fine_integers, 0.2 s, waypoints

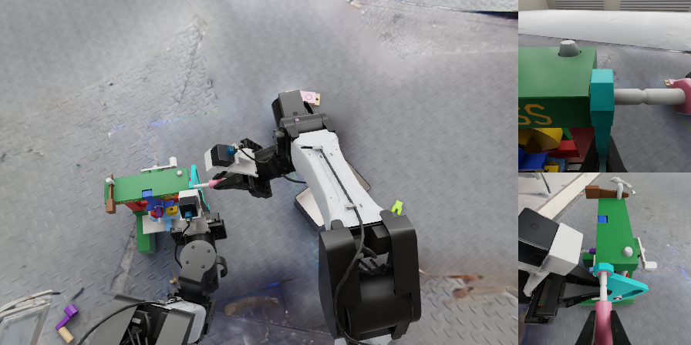R 404 -57 235, 11 85 -51, 99 -12 0, 14. L 411 -2 166, 97 -13 -22, -13 -99 0, 8. Camera 165 -64 875, 34 -10 -93, -29 -96 0
40364,-5689,23531,-17035,-15079,-9761,1418,41078,-239,16646,23914,-1615,19064,800

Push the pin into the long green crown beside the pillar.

40535,-4792,23431,-17097,-15180,-9673,0,41117,-261,16621,23974,-1612,19209,0
